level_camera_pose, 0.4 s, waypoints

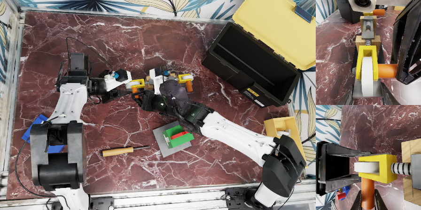R 59 756 219, -71 60 36, 68 72 13, 17. L 24 777 258, 87 46 19, 21 1 -98, 40. Camera 857, 17 96 24, 98 -17 0
R515689305429560536568572513017 L506694315587546519521501402040

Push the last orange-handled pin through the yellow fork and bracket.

R515689305429560536568572513013 L506694314587546519521500402050
